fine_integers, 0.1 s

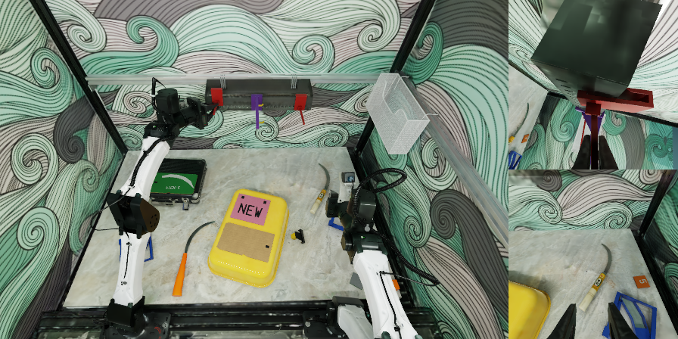R 338 -326 231, 91 0 -42, 0 -100 1, 27. L 624 82 365, 69 -70 -17, 24 0 97, 6. Camera -126 -55 908, 64 0 -77, -1 -100 0
33804,-32582,23075,26410,129,16944,2741,62423,8217,36548,15717,8062,4465,626

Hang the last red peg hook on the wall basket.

33820,-32611,23097,26414,135,16960,2830,62619,8522,35753,15595,8087,4726,0
